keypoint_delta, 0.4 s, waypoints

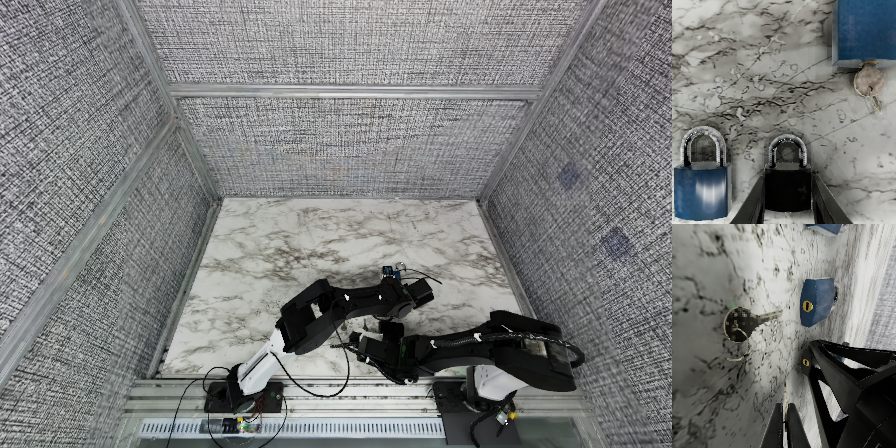R 159 856 306, 0 65 76, 0 -76 65, 1. L 157 869 377, -4 91 42, 100 4 0, 32. Camera 887, 0 77 64, 100 -1 0

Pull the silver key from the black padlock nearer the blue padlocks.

R502500500500499501500506495 L500497500468500497533503497
